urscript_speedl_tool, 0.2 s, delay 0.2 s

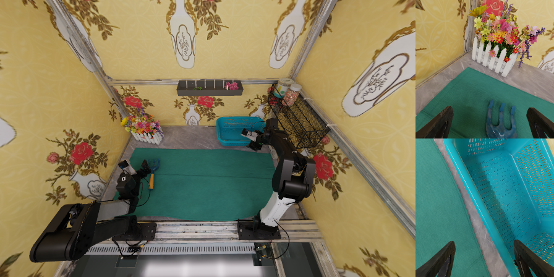R 265 656 521, -33 79 52, 45 -35 82, 69. L -417 677 370, -28 19 94, 93 -20 31, 92. Camera 805, -1 77 64, 100 1 0

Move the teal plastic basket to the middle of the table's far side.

speedl(in_tool([0.007, 0.033, 0.012, 0.24, -0.11, -0.33]), a=5) # right
rq_move(67) # right
speedl(in_tool([0.000, 0.000, 0.000, 0.00, 0.00, 0.00]), a=5) # left
rq_move(0) # left
